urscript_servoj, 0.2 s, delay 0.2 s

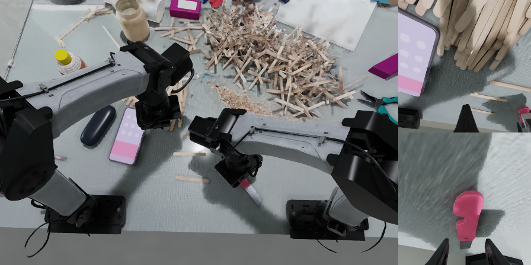R joints 62 107 63 -65 -7 20, 93 -91 27, -26 -23 -94, 65 -76 1, 46. L joints -38 102 70 -65 7 -51, 212 119 73, -18 -2 -98, 22 -98 -2, 0. Camera 4 20 717, 29 1 -96, 2 -100 0
servoj([1.0840, 1.8684, 1.1042, -1.1427, -0.1219, 0.3558]) # right
rq_move(132) # right
servoj([-0.6601, 1.7821, 1.2231, -1.1398, 0.1264, -0.8827]) # left
rq_move(255) # left

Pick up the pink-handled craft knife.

servoj([1.0837, 1.9075, 1.0803, -1.0783, -0.1211, 0.3552]) # right
rq_move(131) # right
servoj([-0.6543, 1.7871, 1.2279, -1.1548, 0.1211, -0.8636]) # left
rq_move(254) # left
